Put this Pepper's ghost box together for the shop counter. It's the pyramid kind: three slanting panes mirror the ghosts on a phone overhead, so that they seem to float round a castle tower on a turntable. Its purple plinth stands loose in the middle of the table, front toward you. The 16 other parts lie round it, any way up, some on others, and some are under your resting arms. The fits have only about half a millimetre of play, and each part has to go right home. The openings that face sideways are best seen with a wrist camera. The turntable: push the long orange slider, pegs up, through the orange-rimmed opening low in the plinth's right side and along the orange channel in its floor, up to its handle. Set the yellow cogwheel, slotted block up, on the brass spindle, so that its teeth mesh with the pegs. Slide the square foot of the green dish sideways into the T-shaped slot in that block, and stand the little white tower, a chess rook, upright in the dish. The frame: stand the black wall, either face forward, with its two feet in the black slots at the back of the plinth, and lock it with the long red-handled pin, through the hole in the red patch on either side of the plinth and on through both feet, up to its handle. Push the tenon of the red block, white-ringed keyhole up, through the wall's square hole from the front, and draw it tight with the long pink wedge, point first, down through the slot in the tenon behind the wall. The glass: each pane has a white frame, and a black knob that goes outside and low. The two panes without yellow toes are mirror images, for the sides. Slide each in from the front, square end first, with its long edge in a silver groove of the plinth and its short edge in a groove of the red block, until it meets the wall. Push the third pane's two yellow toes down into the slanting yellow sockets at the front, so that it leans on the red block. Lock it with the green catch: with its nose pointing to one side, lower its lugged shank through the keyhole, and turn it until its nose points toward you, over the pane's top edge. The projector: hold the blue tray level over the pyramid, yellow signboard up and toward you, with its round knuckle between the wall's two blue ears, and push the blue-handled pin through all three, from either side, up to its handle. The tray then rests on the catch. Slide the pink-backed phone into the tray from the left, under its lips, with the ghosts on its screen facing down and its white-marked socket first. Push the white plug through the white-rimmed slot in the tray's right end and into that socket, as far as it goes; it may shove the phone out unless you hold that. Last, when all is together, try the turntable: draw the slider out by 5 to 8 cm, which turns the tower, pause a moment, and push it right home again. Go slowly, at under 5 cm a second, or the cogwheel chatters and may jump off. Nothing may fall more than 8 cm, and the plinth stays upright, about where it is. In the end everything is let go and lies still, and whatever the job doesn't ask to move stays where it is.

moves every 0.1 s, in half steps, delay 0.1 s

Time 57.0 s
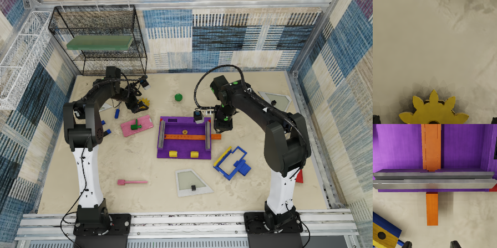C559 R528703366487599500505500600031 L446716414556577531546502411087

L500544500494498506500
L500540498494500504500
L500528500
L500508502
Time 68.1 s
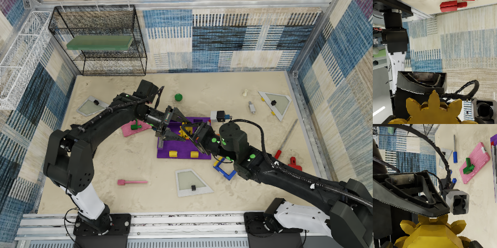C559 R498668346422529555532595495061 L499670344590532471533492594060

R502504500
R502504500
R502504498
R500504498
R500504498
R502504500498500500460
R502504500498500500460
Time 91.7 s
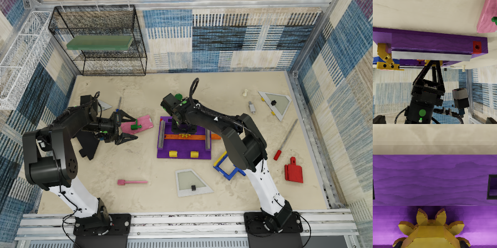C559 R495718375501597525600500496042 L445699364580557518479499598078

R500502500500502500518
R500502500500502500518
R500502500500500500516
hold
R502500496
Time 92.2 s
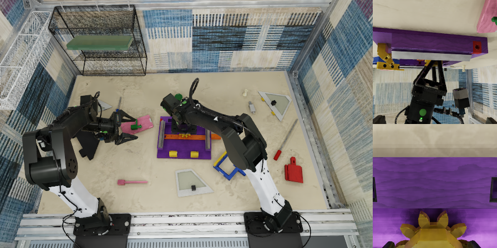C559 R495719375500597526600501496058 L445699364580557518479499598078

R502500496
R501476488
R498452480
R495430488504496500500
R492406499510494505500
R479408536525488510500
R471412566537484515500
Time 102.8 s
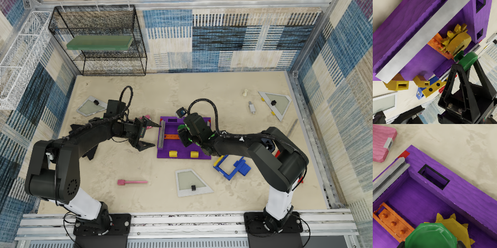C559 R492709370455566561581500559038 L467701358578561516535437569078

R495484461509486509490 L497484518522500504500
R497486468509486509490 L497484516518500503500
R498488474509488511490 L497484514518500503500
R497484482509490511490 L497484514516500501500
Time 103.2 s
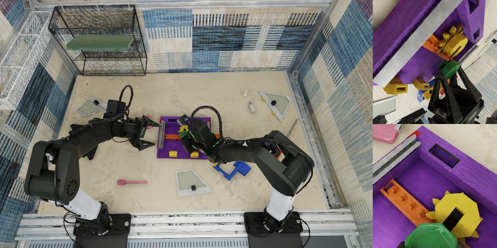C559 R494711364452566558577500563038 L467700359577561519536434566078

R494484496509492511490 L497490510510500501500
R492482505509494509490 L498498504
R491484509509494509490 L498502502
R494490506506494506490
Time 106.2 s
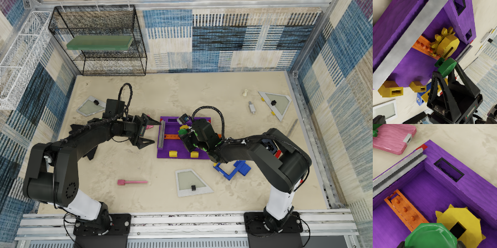C559 R492710367444559558573502568038 L467699360577560522537431562078

R511516509496504494490
R513516507496504494490
R512518499496502494490
R510518497496502494490
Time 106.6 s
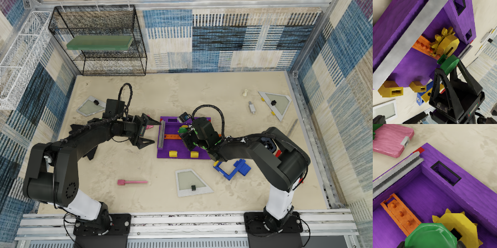C559 R492710368444559558573502568038 L467699360577560522537431562079

R510516497496502494490
R510516497494502494490
R510516497494502494490
R510516497494502494490
R510516497496502496490
R510516495496502496490
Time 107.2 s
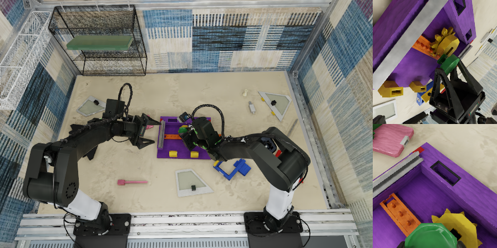C559 R492710369444559558573501568038 L467699360577560522537431562079

R510516495496502496490
R508516495496502496490
R508514497496502496490
R508514497496502496490
R508514497496502496490
R508514497496502496490
R508514497
R508514497
R508514497
R508514497
R508514497
R508512497
R506512496
R506512496
R506512496
R506510496
R506510494
R506510494
R506510494
R506510494
R506510494
R506510494
R496500496500502498490
R488488495502502498490
R487488491
R487486489502502496490
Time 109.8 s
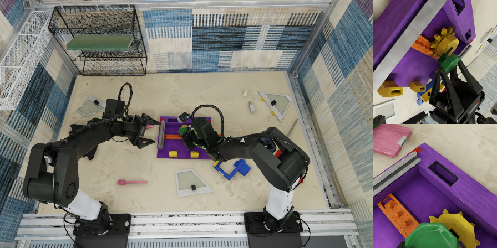C559 R493710369446559559574500567038 L467698360577560522537430562079

R487486485
R487486481
R490488479
R492490475
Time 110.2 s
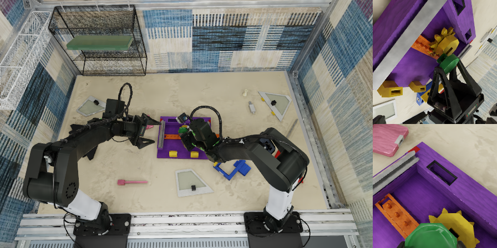C559 R492710369449560562575497565038 L467698360577560522537430562079

R498494480
R501498482
R501500484
R500506480496496502490
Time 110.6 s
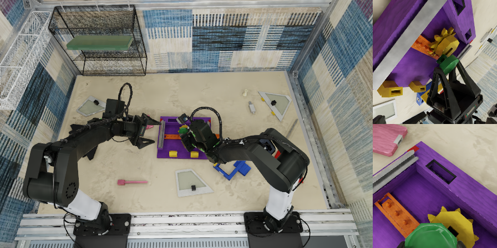C559 R493710368449559563576496565038 L467698360577560522537430562079

R502510480494496502490
R502508480494496502490
R500508480494496502490
R500508480492494499490
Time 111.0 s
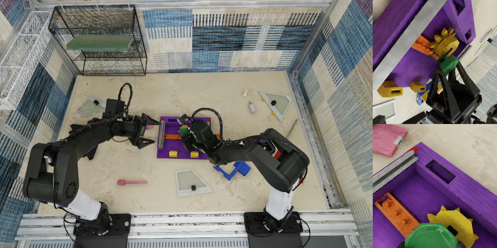C559 R493710368449558564576496565038 L467698360577560522537430562079

R500508480492494499490
R500508480492494499490
R500508480492494499490
R500508480492496499490
R497508482492496499490
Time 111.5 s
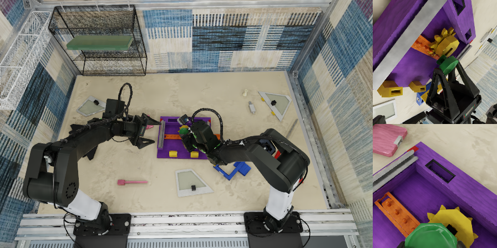C559 R493710368449558564576496565038 L467698360577560522537430562079

R497508486492496499490
R495508488494496500490
R495508490494496500490
R495508490496496500490
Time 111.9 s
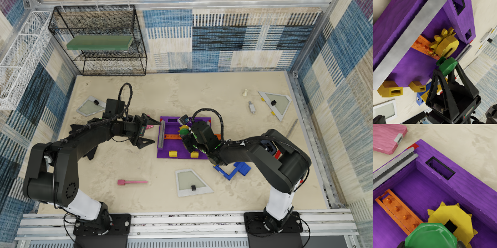C559 R494710367449558563576497565038 L467698360577560522537431562079

R495508490496496500490
R495508490496496500490
R495506490496496500490
R495508490496496500490
R495508490496496500490
R495508490496496500490
R495508490496496500490
R495508490496496500490
R495504492500496500490
R494500494504496500490
R493504489506494500490
R493508487506492498490
R493510487506490498490
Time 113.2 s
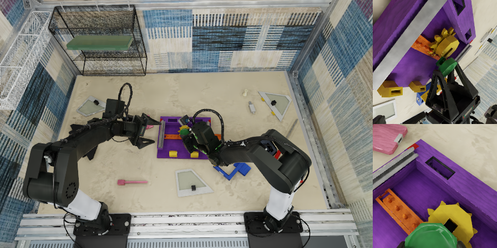C559 R494710367448557564576497565038 L467698360577560522537431562079

R495512490504490496490
R495510492504492496490
R493510491502492498490
R493510491500494498490
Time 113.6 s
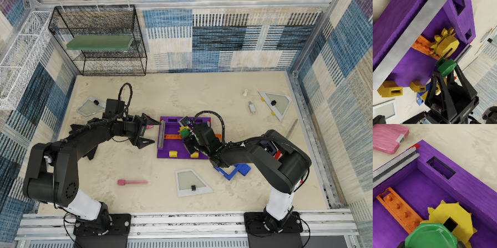C559 R494710366448556564575495566038 L467698360577560522537431562079

R493510491500494498490
R491510491500494498490
R492510493500494498490
R492510493
R492510493
R491510491500494498490
R492510493
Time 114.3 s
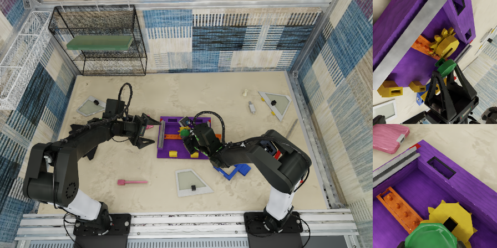C559 R494710366447556564575495566038 L467698360577560522537431562079

R494510496
R494510496
R494510494
R494510494
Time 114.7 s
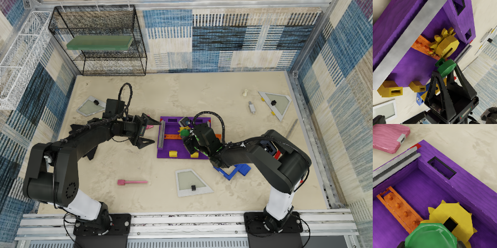C559 R494711366447555564575494566038 L467698360577560522537431562079

R494510496
R494510496
R494506496
R496504498
R494506496
R492510495
R492510493
R492510495
R492510495
R492510495
R492510495
R492510495
R492510495
R492510495
R492510495
R492510495
R494510496
R492510495
R492510495
R492510495
R494510496
R496506500
R502502506500500500490
R500504506
R494508502498496502490
R494510504
R494510506
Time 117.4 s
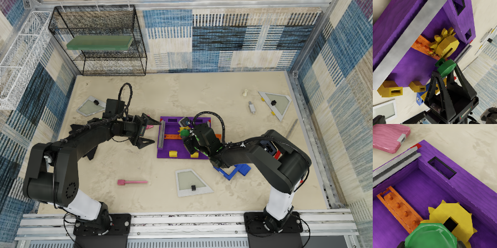C559 R494711366447555564574494567038 L467698360577560522537431562079

R493510509
R493512513
R493512511
R495512512
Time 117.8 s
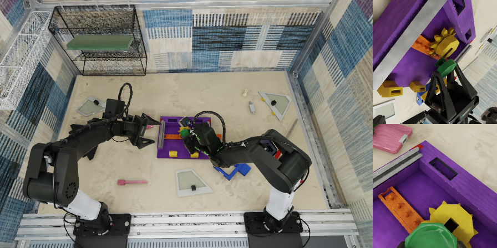C559 R494710366446555563573494568038 L467698360577560522537431562079

R497512510
R497512510
R497512510
R497512510
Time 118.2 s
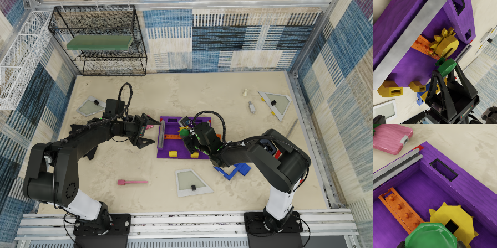C559 R494710367445555563573494568038 L467698360577560522537431562079

R497512510
R497512510
R497512510
R497512510
R497512510
R497512510
R497512510
R497512510
R497512510
R494502502
R492492495
R493494491498500498490
R497494492
R497500490
R495504490
R495508490
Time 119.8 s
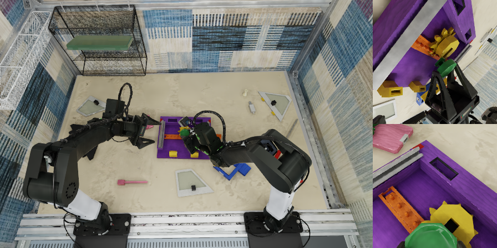C559 R494710366445556563573494568038 L467698360577560522537431562079

R495512492
R495512492
R494512494
R494512494
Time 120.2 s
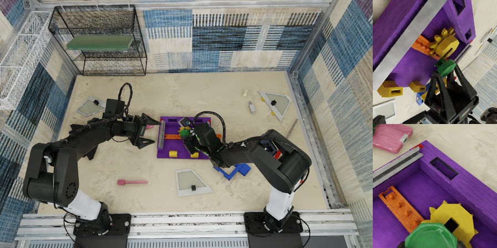C559 R494711366446555563573494568038 L467698360577560522537431562079

R494512494
R494512494
R494512494
R494512494
R494512494
R494512494
R494512494
R494512494
R494512494
R494512494
R494512494
R494512494
R494512494
R494512494
R496508496
R496506496
R494508496
R494512494496500500490
R494510496
R494512496
R494510496
R494510496
R494510494
R494510496
R494512496
R494510494
R494510496
R494510496
R494510496
R494510496
R494512494
R494510496
R494510496
R494508496
R496506496498500500490
R496508496
R494512494496500500490
R494512494
R494512494
R494512494
R494512496
R494512494
R494512494
R494512496
R494512494
R494512494
R494512494
R494512494
R494512494
R494512494
R494512494
R494512494
R498508500
R502502504498502500490
R500506504
R498510504496500500490
R498510506
R495512508
R495512510
R495512512
R495512512
R497512512
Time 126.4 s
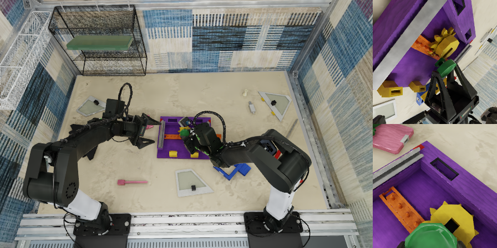C559 R494710366445555563573495568038 L467698360577560522537431562079

R497512510
R497512510
R497514510
R497512510
R497512510
R497512510
R497512510
R497514510
R497514510
R497514510
R499514510
R499514510
R499514510
R496504502
R492494493
R493494491
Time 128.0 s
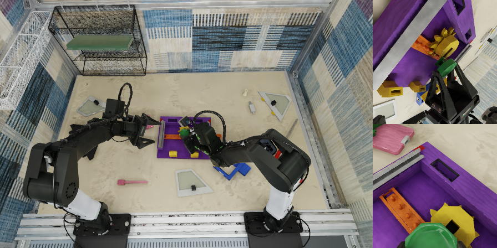C559 R494710367445555563573495569038 L467698360577560522537431562079

R497496492
R495500490498500498490
R495504490
R497508490
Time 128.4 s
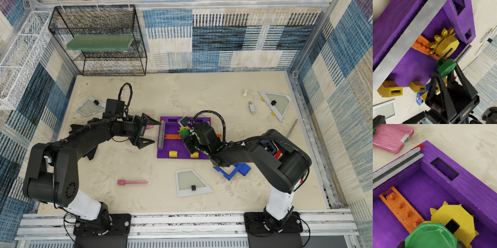C559 R494710366445556563573495568038 L467698360577560522537431562079

R499514492498502498490
R499514492
R497512492
R496512494
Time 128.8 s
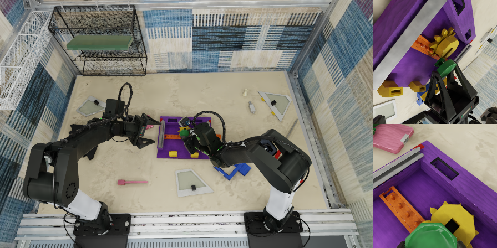C559 R494711366445555563573494568038 L467698360577560522537431562079

R496512494
R496514494
R497512492
R496512494
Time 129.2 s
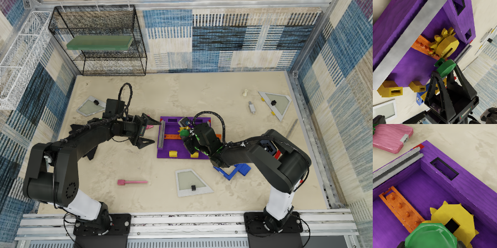C559 R494711366446555563573494568038 L467698360577560522537431562079

R498512494
R498512494
R498512494
R498512494
R498512494
R498512494
R498512494
R498512494
R498512494
R498512494
R498508496
R498506496496500502490
R498508496
R500512498494500502490
R500512498
R500512498
R498512496
R498512496
R498512496
R500512496
R500512496
R500512498
R498512496
R498512496
R498512496
R498512496
R498512496
R500512496
R500512498
R498508496
R494506494498498500490
R496510496496498500490
R498512496494500500490
R498512496
R498512496
R498512496
R498512496
R498512496
R498512496
R498512496
R498512496
R498512496
R498512496
R498512496
R498512496
R498512496
R498512496
R498512496
R500508500496500500490
R500504504498500500490
R500506504
R500510502496500502490
R498512504
R498512506
R497512508
R495512512
R495512512
R495514510
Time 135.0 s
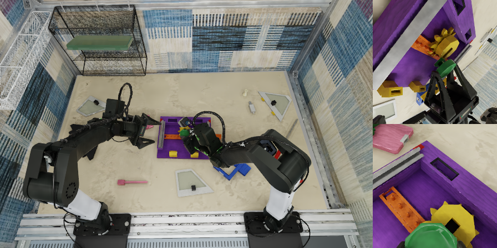C559 R494710366446555563573494568038 L467698360577560522537431562079

R497514508
R499514508
R499514508
R499514508
R499514508
R499514508
R499514508
R499514508
R499514508
R499514508
R499514508
R499514508
R499514508
R496504502
R492494493498498498490
R493494491
R497496492496500498490
R499500490
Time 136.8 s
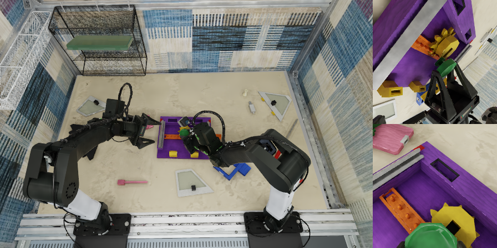C559 R494710367445555563573494568038 L467698360577560522537431562079

R499504490
R501510492
R502514494
R502514494
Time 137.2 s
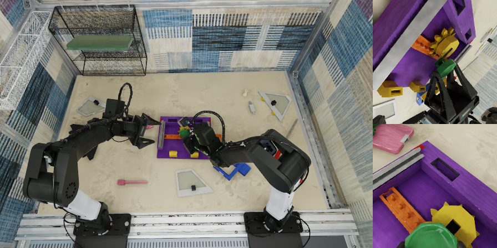C559 R494710366446555563573494568038 L467698360577560522537431562079

R502514494
R502514494
R502514494
R502514494
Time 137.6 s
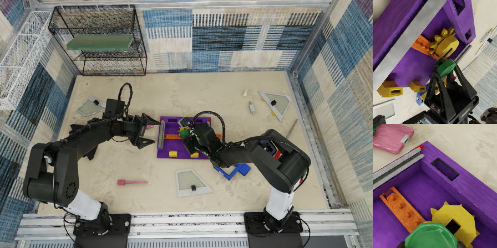C559 R494711366445555563573494568038 L467698360577560522537431562079

R500514494
R502514494
R502514494494500498490
R500514494494500498490
R500514494
R502514494
R500514494
R502514494494500498490
R500514494
R500514494494500498490
R500514494
R500514494
R502510496496500500490
R502506498
R502510498
R502512496494500502490
R500512496494500502490
R500512496494500502490
R500512494494500502490
R500512496494500500490
R500512496494500500490
R502512496
R502512496
R502512496
R500512496
R502512496
R502512496494500500490
R502512496
R502512496494500500490
R500512496494500500490
R500512496
R502510496
R502506498496500500490
R500510496
R500512496494500500490
R500512496494500500490
R500512496494500500490
R500512496
R500512496494500500490
R502512496494500500490
R500512496
R500512496494500500490
R500512496494500500490
R500512496
R502512496494500500490
R500512496
R500512496494500500490
R500512496
R500512496494500500490
R500512496494500500490
R502508500496500500490
R502504502498500500490
R500508502
R500512500494500500490
R500512504
R500514506494500500490
R497514508494498500490
R497514510494498500490
R497514510
R499514510
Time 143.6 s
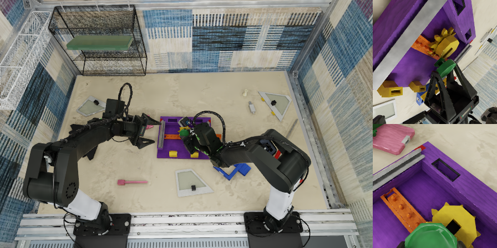C559 R494710366444555563573495569038 L467698360577560522537431562079

R499514508
R499514508
R501514508
R501514508
R501514508
R499514508
R499514508
R501514508
R501514508
R499514508
R501514508
R501514508
R501514508
R496504500
R492494493500500496490
R493496491
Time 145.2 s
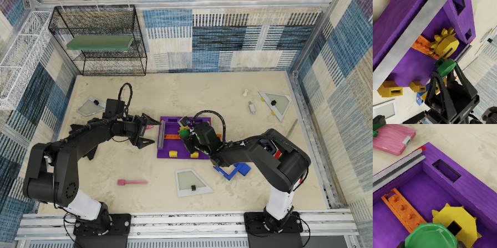C559 R493710366444555562572496569038 L467698360577560522537431562079

R497496492498502496490
R497500490
R499506490
R501510492
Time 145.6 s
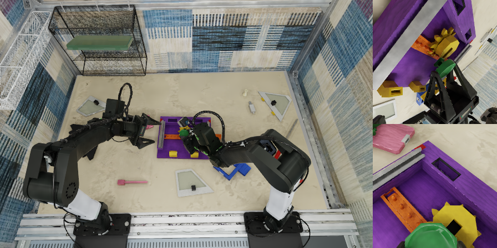C559 R493711366445556563573495568038 L467698360577560522537431562079

R504514494
R504514494
R502514494
R502514496
